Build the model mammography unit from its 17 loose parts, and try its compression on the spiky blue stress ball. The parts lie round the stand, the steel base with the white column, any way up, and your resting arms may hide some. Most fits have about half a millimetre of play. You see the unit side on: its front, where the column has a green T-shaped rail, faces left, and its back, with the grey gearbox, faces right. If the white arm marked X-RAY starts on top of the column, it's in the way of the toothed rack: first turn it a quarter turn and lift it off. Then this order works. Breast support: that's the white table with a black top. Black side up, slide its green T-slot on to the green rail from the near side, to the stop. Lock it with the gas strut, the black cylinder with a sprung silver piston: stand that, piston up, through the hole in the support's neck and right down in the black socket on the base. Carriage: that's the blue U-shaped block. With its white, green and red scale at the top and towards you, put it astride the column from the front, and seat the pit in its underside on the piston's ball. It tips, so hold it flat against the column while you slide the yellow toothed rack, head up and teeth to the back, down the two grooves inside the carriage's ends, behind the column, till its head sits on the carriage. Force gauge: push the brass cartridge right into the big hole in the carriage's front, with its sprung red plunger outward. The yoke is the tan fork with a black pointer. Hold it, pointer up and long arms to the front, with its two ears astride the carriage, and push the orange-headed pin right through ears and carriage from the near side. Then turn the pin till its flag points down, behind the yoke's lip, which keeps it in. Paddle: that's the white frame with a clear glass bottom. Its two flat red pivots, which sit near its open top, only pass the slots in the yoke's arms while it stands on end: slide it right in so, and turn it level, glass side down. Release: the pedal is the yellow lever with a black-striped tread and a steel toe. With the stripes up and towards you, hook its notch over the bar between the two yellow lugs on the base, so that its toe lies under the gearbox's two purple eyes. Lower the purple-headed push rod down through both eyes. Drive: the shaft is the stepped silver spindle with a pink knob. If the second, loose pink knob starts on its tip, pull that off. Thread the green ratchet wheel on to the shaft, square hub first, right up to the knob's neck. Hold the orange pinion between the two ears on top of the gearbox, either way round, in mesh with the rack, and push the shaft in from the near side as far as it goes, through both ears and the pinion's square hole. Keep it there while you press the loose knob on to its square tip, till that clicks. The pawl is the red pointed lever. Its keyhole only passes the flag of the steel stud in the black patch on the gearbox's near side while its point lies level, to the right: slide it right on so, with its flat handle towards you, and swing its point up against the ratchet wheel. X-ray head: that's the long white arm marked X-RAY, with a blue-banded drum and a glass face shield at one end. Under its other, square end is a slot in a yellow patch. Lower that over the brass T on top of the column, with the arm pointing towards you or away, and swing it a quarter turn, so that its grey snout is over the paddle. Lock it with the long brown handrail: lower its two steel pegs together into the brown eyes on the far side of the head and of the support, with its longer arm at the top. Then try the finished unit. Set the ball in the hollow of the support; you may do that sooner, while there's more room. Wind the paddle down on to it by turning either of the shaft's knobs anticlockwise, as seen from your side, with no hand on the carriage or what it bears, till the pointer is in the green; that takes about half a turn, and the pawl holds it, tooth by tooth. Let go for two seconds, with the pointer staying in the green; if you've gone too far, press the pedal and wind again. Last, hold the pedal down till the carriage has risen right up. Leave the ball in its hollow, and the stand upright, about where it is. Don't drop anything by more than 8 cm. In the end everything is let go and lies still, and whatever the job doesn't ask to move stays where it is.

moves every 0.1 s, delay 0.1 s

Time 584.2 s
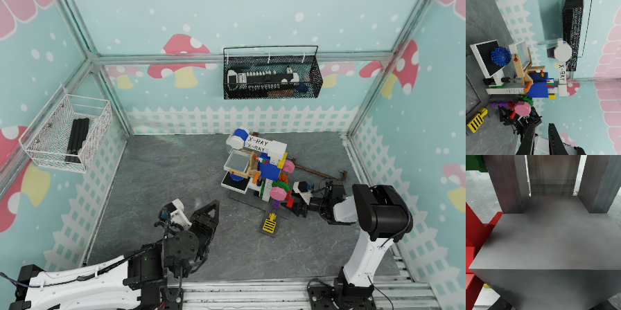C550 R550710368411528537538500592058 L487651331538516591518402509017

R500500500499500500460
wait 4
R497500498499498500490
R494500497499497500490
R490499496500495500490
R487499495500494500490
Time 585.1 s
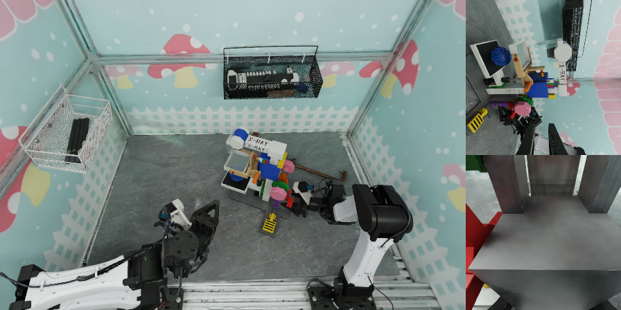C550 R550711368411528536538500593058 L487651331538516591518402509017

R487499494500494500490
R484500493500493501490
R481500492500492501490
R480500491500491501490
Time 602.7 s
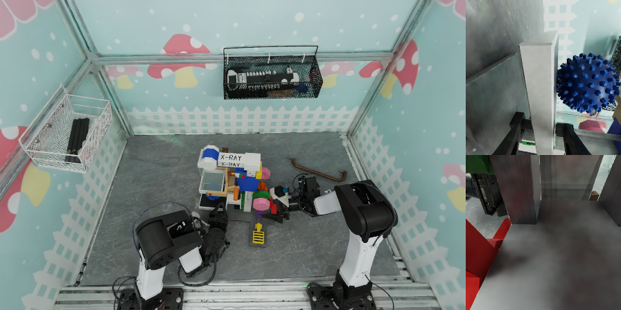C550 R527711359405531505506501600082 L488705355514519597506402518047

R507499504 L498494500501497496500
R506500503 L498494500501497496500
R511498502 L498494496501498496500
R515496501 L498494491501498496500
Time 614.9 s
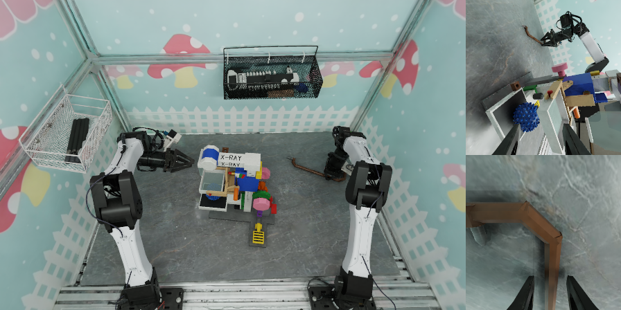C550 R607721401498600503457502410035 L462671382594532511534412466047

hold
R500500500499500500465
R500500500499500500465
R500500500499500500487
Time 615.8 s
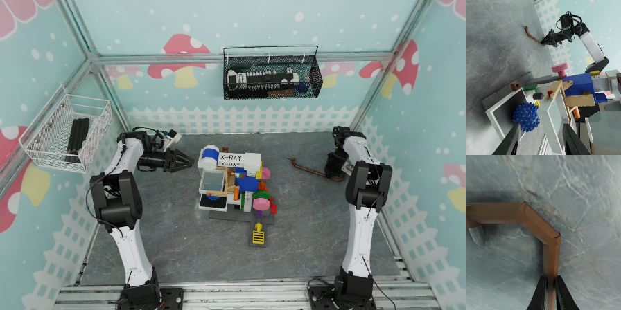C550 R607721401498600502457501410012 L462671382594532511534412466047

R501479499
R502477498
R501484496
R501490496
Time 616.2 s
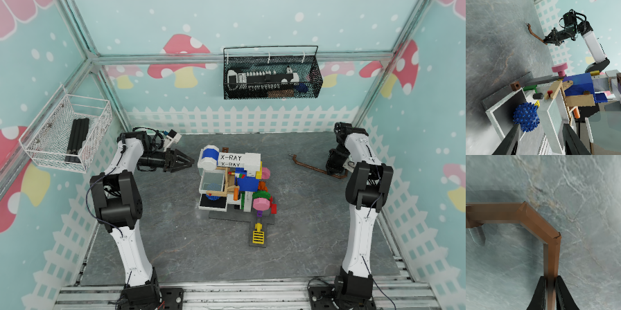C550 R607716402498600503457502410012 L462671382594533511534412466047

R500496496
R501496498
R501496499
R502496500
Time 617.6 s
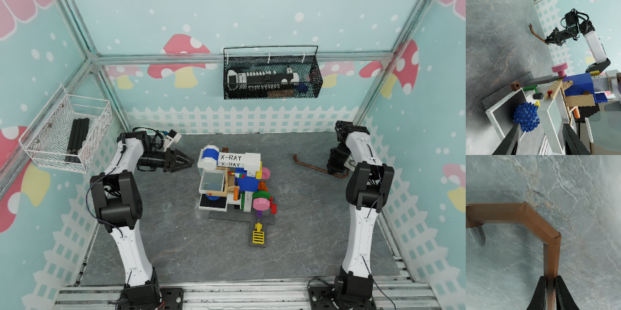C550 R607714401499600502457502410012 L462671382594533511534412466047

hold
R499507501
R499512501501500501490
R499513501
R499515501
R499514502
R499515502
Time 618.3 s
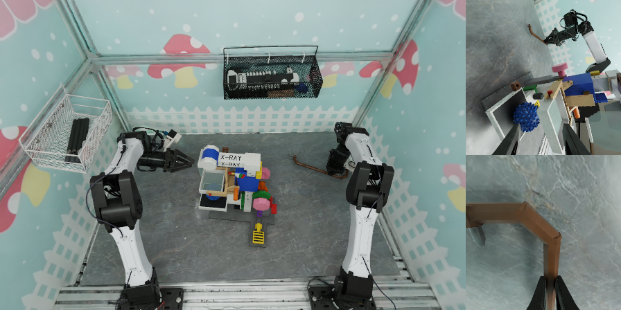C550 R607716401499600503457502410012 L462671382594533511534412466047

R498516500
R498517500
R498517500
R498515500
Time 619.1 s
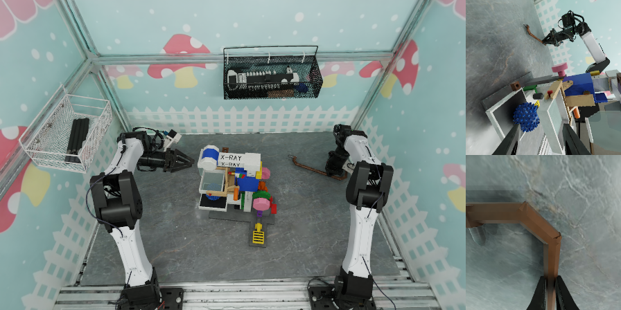C550 R607719401499600504457503410012 L462671382594533511534412466047

R498510498
R498508498
R498505500
R498504500
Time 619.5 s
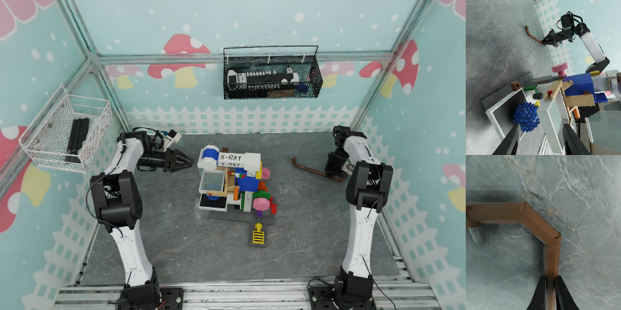C550 R607721401499600504457503410012 L462671382594533511534412466047

R499503500
R499503499
R500502499
R500502499
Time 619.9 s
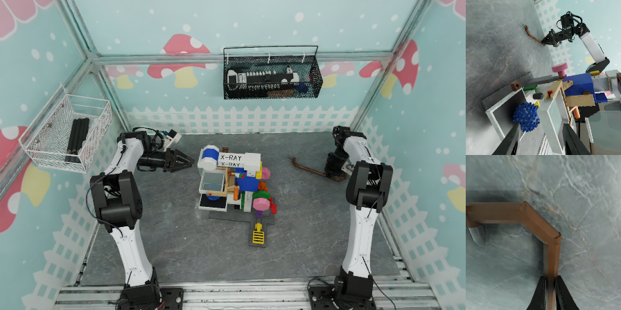C550 R607721401498600504457503410012 L462671382594533511534412466047

R500502499
R500502499
R500502499
R500502499
R500502499
R500502499
R500502499
hold
R500502499499499500514
R500502499499499500513
R500502499500499500511
hold
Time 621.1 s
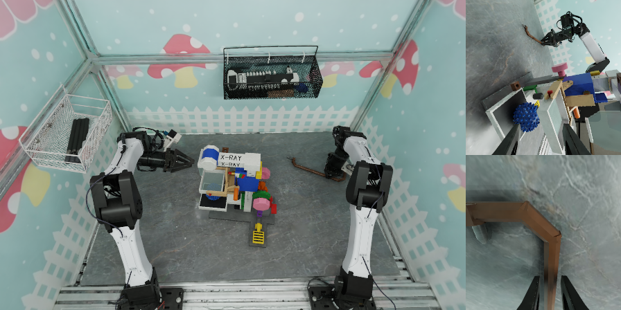C550 R607721401498600504458503409024 L462671382594533511534412466047

hold
hold
hold
hold
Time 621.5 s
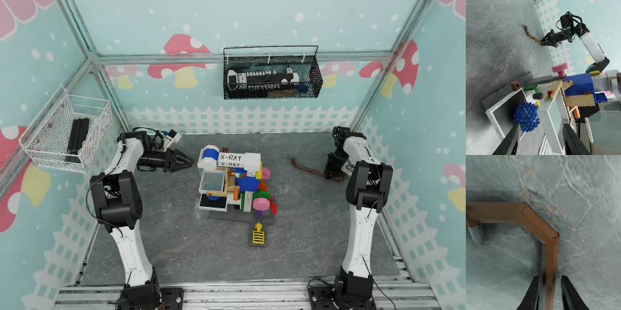C550 R607721401498600504458502409024 L462671382594533511534412466047

hold
hold
hold
R500498501
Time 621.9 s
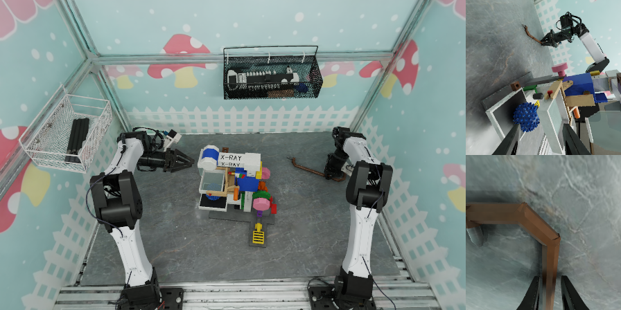C550 R607722401498600504458502409024 L462671382594533511534412466047

hold
R500498501
hold
hold
hold
hold
hold
R500500501
R500501501
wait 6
R500501501501500500476
R500501501501500501476
R500501500500500501489
R499501499500500500489
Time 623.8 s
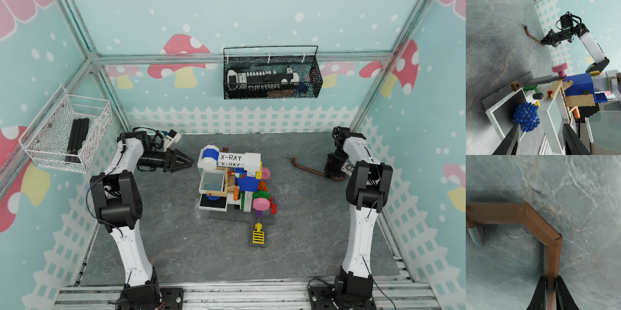C550 R607722401498600505458503409012 L462671382594533511534412466047

R499501499500500500489
R499493498
R499484497499500500490
R499477497
R499470498
R500474499
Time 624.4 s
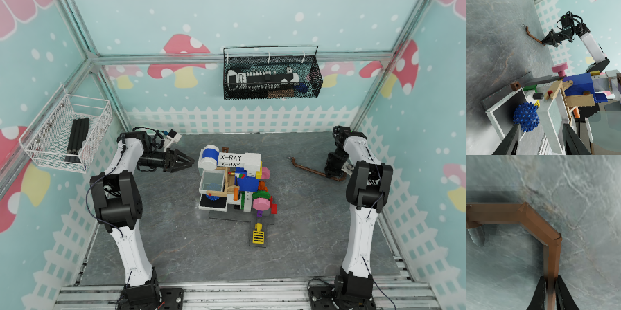C550 R607720401497600504458502409012 L462671382594533511534412466047

R500482497
R500489496
R500490497
R500490499
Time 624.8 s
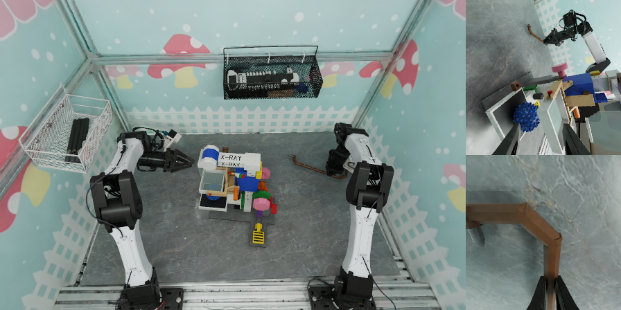C550 R606717401497600503458502409012 L462671382594533511534412466047

R500490500
R500490501
R500491501
R500493500
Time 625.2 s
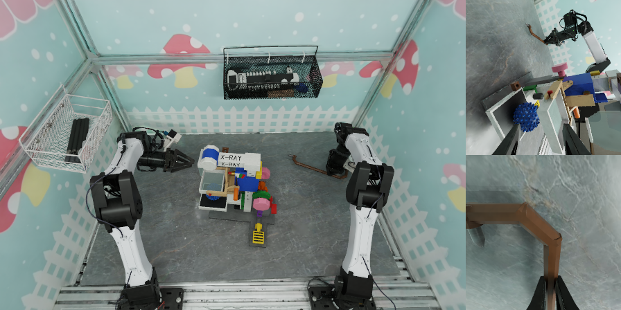C550 R606716401497600503458501409012 L462671382594533511534412466047

R500495500
R501495501
R501496501
hold
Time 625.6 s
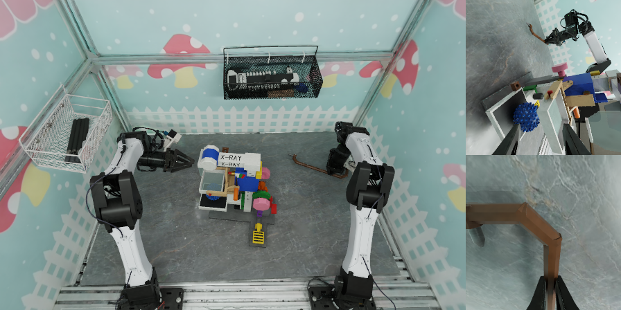C550 R606715401497600503458502409012 L462671382594533511534412466047

hold
hold
R501495506504492501490
R502491511508485502490
R500486517512479503490
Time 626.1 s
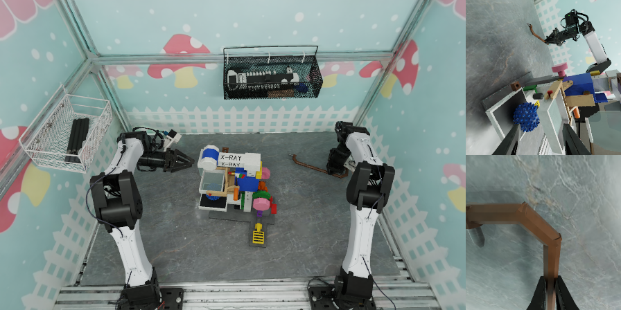C550 R606714401497600504461502408012 L462671382594533511534412466047

R500484522515477504490
R496484525517476504490
R492484527518476503490
R487482530519476503490
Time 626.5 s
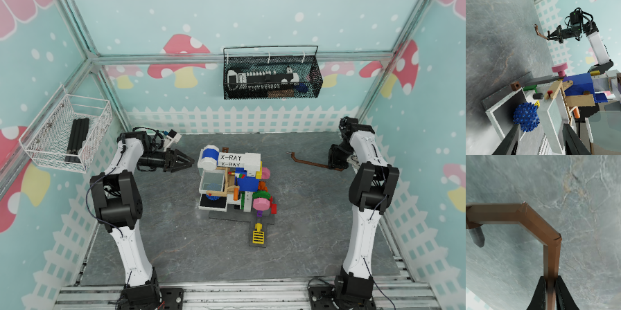C550 R606709405492599515481513403012 L462671382594533511534412466047

R483481531520476503490
R480480531521477503490
R478477531522477503490
R475475530522477503490
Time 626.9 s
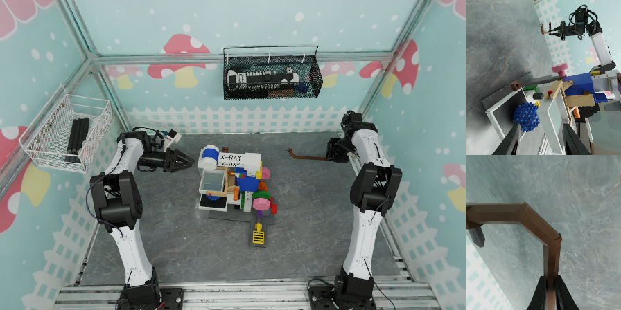C550 R603702413485594529500530405012 L462671382594533511534412466047

R472474528523476504490
R471476524522476504490
R472477521522476504490
R475480516523476503490
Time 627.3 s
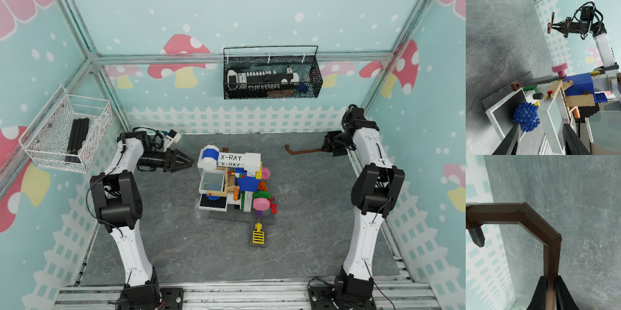C550 R597694418474587542517547414012 L462671382594533511534412466047

R477482512523475502490
R481486506523474501490
R484487504525474499490
R485491501525474498490
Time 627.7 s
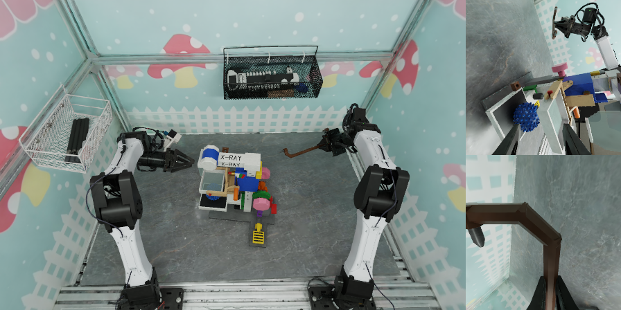C550 R591689418463579549534561428012 L462671382594533511534412466047

R487492501526475497490
R486489506528476495490
R484488508529477494490
R478483511530477494490
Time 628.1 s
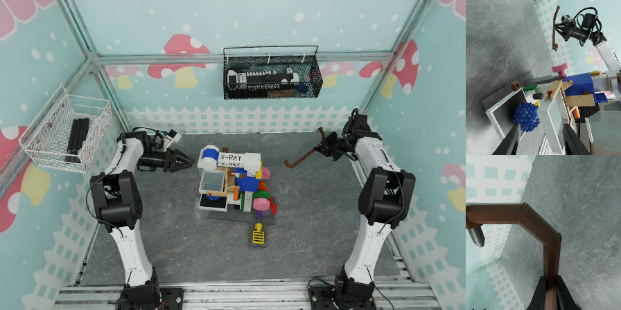C550 R587689415453571553549571449012 L462671382594533511534412466047

R474480513531478493490
R469476515531478493490
R463473515531478494490
R459470515531478494490
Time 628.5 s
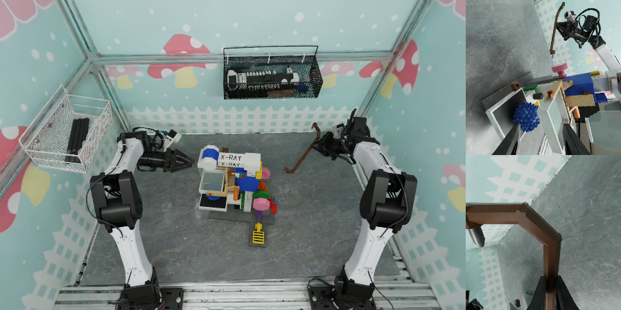C550 R581685417448562559561575476012 L462671382594533511534412466047

R458469513531479495490
R457468511531480495490
R455467509531480496490
R453465507531480496490
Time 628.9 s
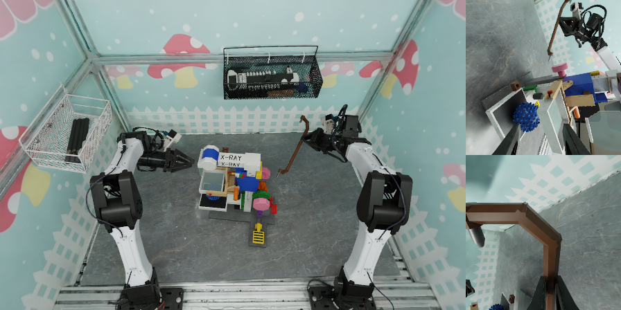C550 R570677419440550562567574506012 L462671382594533511534412466047

R452463505532480496490
R450463501531480497490
R449463498531480497490
R448463494531480498490
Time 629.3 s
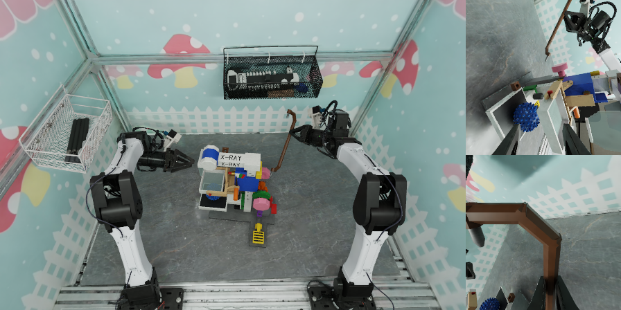C550 R556668420431538561567566535012 L462671382594533511534412466047

R448464492531480498490
R447465488530480499490
R446466485530480499490
R445467480530480499490
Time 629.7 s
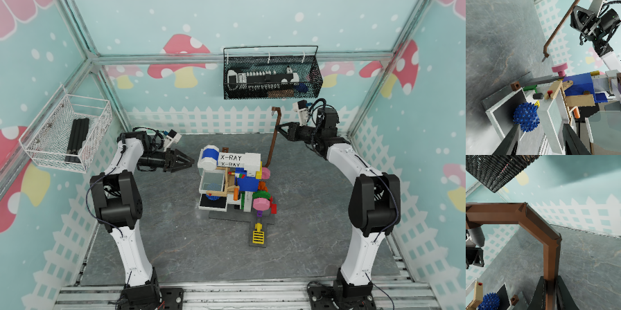C550 R540660418421526555560553560012 L462671382594533511534412466047

R445468477530479500490
R445470473529479500490
R445473470528479500490
R445477466528479501490
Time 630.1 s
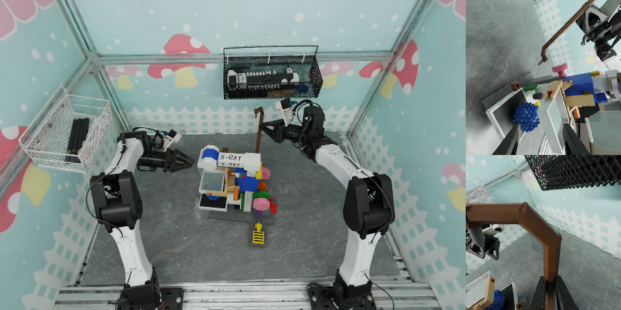C550 R523652411412517544547537580012 L462671382594533511534412466047

R445479463528478501490
R446483459527478502490
R447488457526477501490
R455501461523480502490
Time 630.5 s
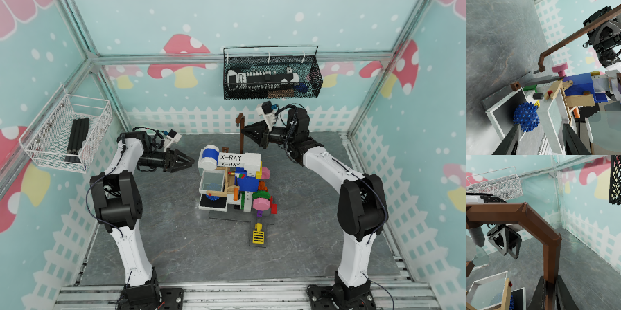C550 R505647400404510527528518594012 L462671382594533511534412466047

R463513466520483502490
R478516480514489502490
R489515492509493502490
R495510499506496502490
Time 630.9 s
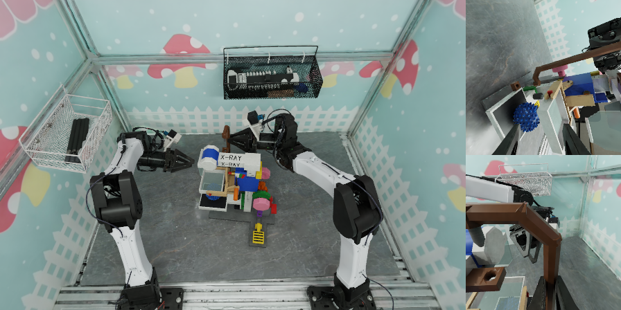C550 R495647389401506513513504599012 L462671382594533511534412466047

R497511501505497501490
R497513502503498501490
R497514502502498501490
R497514502
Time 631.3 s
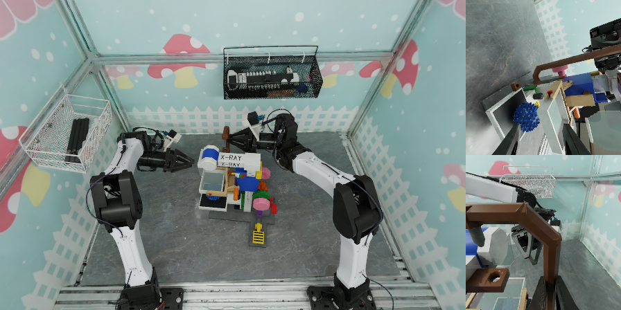C550 R494646389401504511511500599012 L462671382594533511534412466047

R498513502
R499507501
hold
R500496500
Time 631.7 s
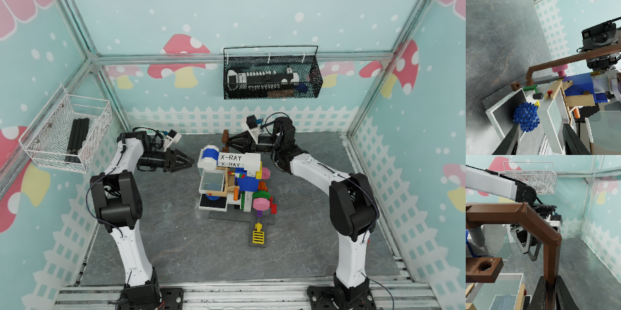C550 R494651389401504510510500599012 L462671382594533511534412466047

R500497500
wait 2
R500501499499500498490
R501502498498500497490
R501502498498500497490
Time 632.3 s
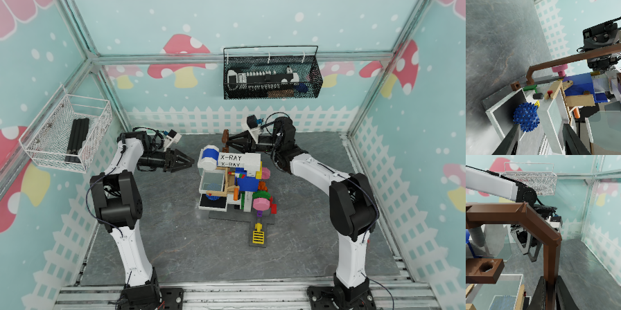C550 R494651389401504510510500599012 L462671382594533511534412466047

R501500498
R500497498
R500495498
R500495498
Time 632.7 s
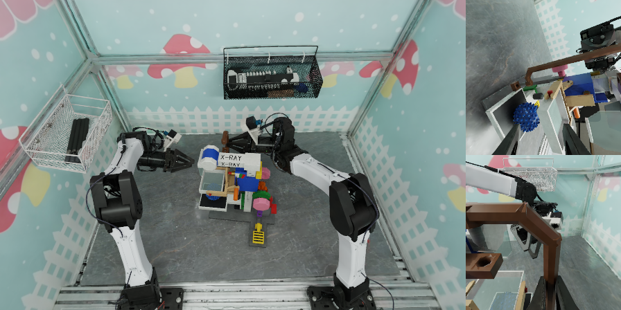C550 R494652389401506510510501599012 L462671382594533511534412466047

R500494498
R500494498
R500493498
R500491498
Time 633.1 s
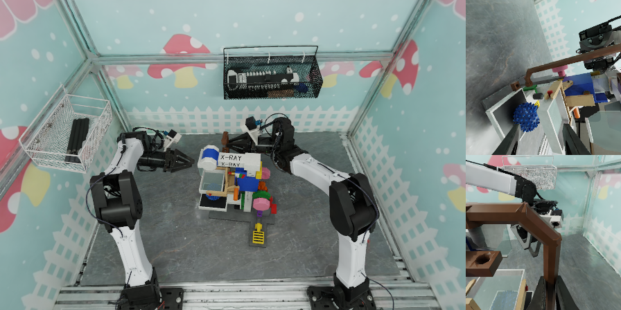C550 R494653389401507510510503599012 L462671382594533511534412466047

R500491499
R500491499
R500491499
R500494499
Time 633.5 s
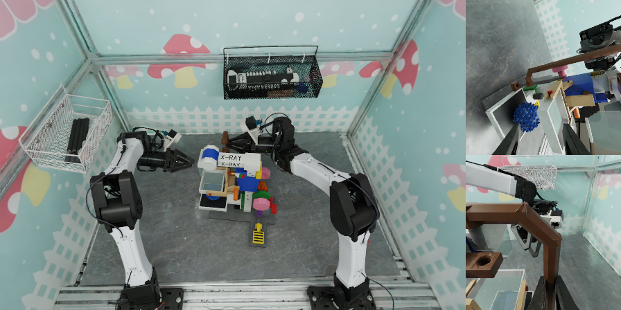C550 R494652389401507510510502599012 L462671382594533511534412466047

R500497499
hold
hold
hold
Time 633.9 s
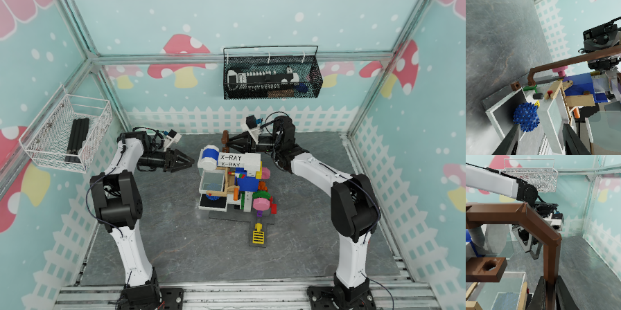C550 R494651389401507510510501600012 L462671382594533511534412466047

R500502501
R500503501
R500503501
R500503501
R500503501
R500503501
R500503501
R500503501
R500503501
R500504501
R500504500
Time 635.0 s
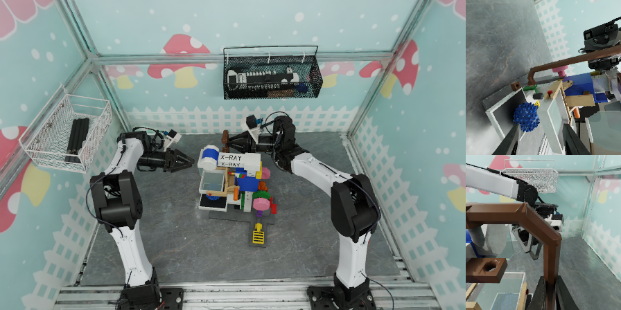C550 R494650389401506510510500600012 L462671382594533511534412466047

R500504500
R500504500
R500504500
R500504500
R500503500
R500501500
R500503500
R501504500
R501504500
R501503500
hold
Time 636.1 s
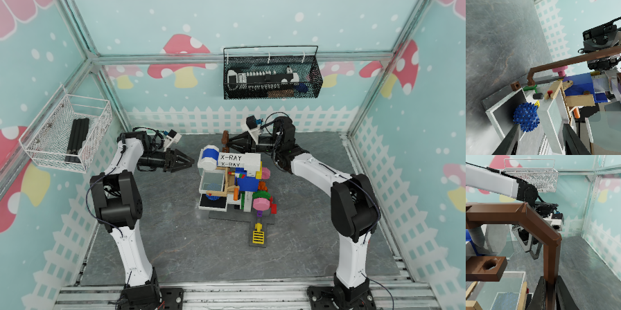C550 R494651389401506510510501600012 L462671382594533511534412466047

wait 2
R500501501
R500502501
R500503501
R500505501
R500507501
R500508502
R500509502
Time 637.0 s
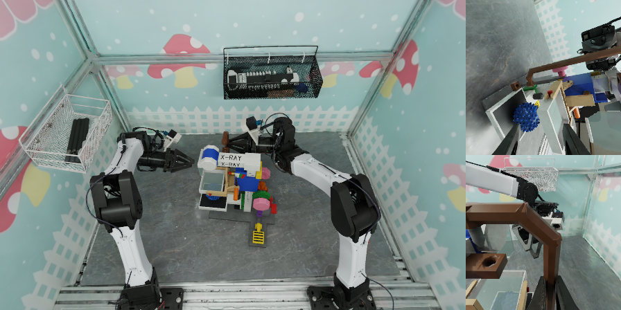C550 R494652388401507510510501600012 L462671382594533511534412466047

R500510502
R500513502
R499515503
R499512503
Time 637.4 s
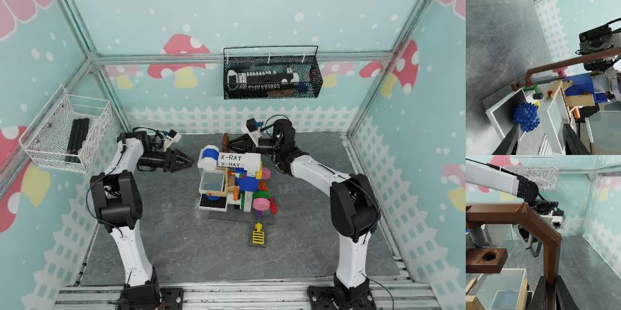C550 R494653388401506510510500600012 L462671382594533511534412466047

R499512503
R499512503
R499512503
R499512503
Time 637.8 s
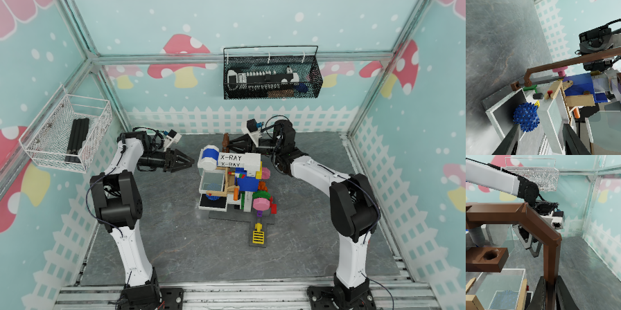C550 R494653388401505510510499600012 L462671382594533511534412466047

R499511503
R500510502
R500508501
R500505500
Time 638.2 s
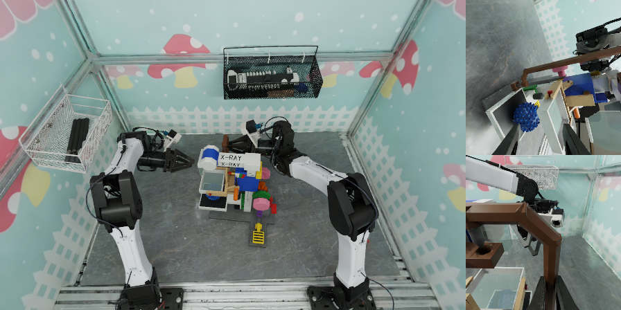C550 R494655389401506510510500600012 L462671382594533511534412466047

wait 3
R501503500498500499490
R500505501497500498490
R500508501497500498490
R500510500496500498490
R500510500496500498490
R500510500496500498490
R499510500497500498490
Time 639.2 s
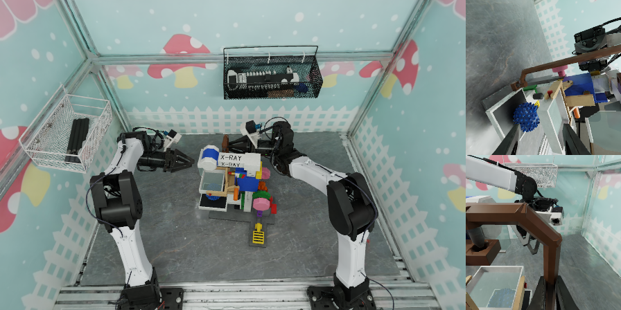C550 R494656389401506510510500599012 L462671382594533511534412466047

R499510500497500498490
R500510500497500498490
R500510500497500498490
R500509500497500498490
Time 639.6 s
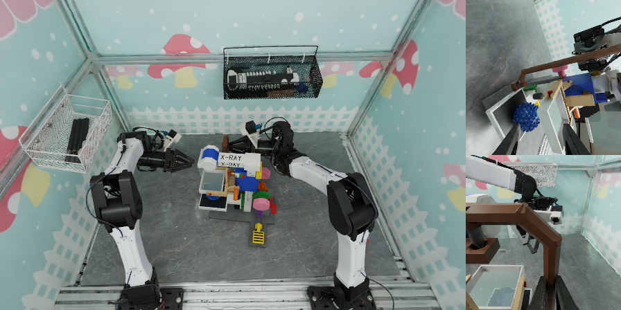C550 R494657389401507510510501599012 L462671382594533511534412466047

R500508500497500499490
R500507500
R499506500
R499503500
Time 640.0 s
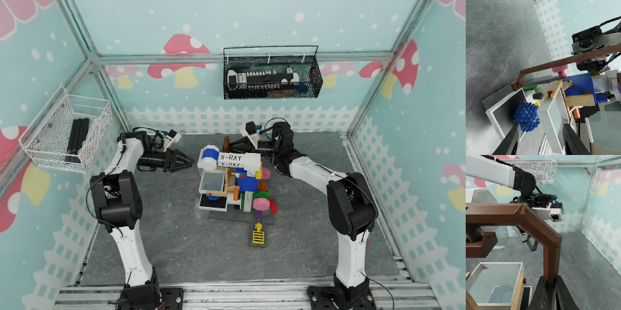C550 R494658389401508510511501599012 L462671382594533511534412466047

R499498500
R499496499
R499496499
R499496499
R499496499
R499496499
R499496499
R499497499
R499497499
R500498499500500501508
R500499499502500502500
